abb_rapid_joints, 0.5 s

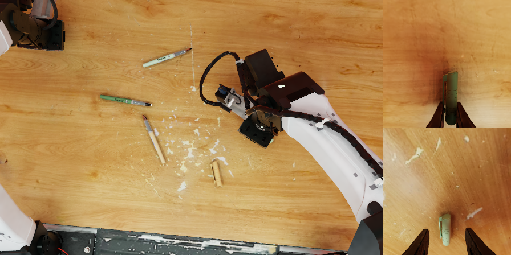R joints 29 110 78 -59 1 -33, 306 -138 35, 0 -1 -100, 88 -48 0, 45. L joints 7 125 92 -38 2 7, 487 363 18, 33 1 -94, 1 -100 0, 16. Camera 157 -4 754, 18 2 -98, 9 -100 0
T_ROB_R: MoveAbsJ [28.6,110.1,78.2,-58.5,0.8,-32.6], vmax, fine, tool0;
T_ROB_R: g_MoveTo 44.6;
T_ROB_L: MoveAbsJ [7.2,125.1,92.5,-38.1,2.0,6.8], vmax, fine, tool0;
T_ROB_L: g_MoveTo 15.7;

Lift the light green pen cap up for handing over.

T_ROB_R: MoveAbsJ [28.0,109.0,76.0,-58.1,0.6,-33.2], vmax, fine, tool0;
T_ROB_R: g_MoveTo 45.4;
T_ROB_L: MoveAbsJ [7.3,124.5,95.1,-42.0,2.4,6.7], vmax, fine, tool0;
T_ROB_L: g_MoveTo 30.7;
